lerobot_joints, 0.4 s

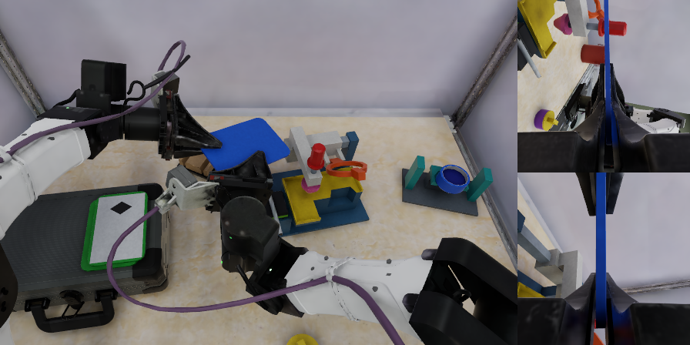R joints 55 110 63 50 50 -78, 405 -3 238, 100 8 1, 1 -26 97, 4. L joints -9 112 93 -18 66 -53, 424 69 257, 17 -95 -25, 1 -26 97, 4. Camera 8 5 719, 61 -2 -79, -1 -100 2
{"right_j1.pos": 55.0, "right_j2.pos": 110.3, "right_j3.pos": 63.4, "right_j4.pos": 50.0, "right_j5.pos": 50.2, "right_j6.pos": -78.0, "right_grip.pos": 4, "left_j1.pos": -9.3, "left_j2.pos": 112.2, "left_j3.pos": 93.1, "left_j4.pos": -18.1, "left_j5.pos": 65.7, "left_j6.pos": -52.7, "left_grip.pos": 4}

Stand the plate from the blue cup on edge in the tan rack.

{"right_j1.pos": 54.9, "right_j2.pos": 110.4, "right_j3.pos": 63.4, "right_j4.pos": 50.5, "right_j5.pos": 50.2, "right_j6.pos": -78.1, "right_grip.pos": 30, "left_j1.pos": -9.4, "left_j2.pos": 112.4, "left_j3.pos": 93.1, "left_j4.pos": -17.9, "left_j5.pos": 65.9, "left_j6.pos": -52.8, "left_grip.pos": 0}
